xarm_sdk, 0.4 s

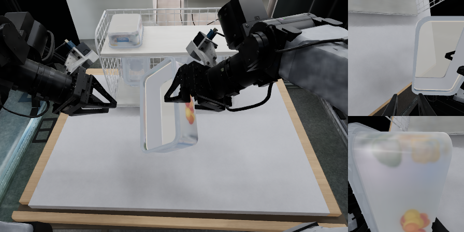R 272 -33 217, 23 67 -70, 28 -74 -61, 60. L 270 123 202, 20 -70 -68, -20 -71 67, 30. Camera -67 -29 556, 66 2 -75, 2 -100 -1
right.set_servo_cartesian([271.6, -33.1, 216.6, -139.0, -21.0, 3.7])
right.set_gripper_position(542)
left.set_servo_cartesian([269.9, 123.2, 201.6, 135.4, -16.2, -0.2])
left.set_gripper_position(269)

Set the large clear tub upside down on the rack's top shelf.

right.set_servo_cartesian([310.9, -58.8, 238.2, -184.6, -45.5, 42.0])
right.set_gripper_position(173)
left.set_servo_cartesian([266.7, 186.5, 211.6, 134.9, -14.9, 0.2])
left.set_gripper_position(272)
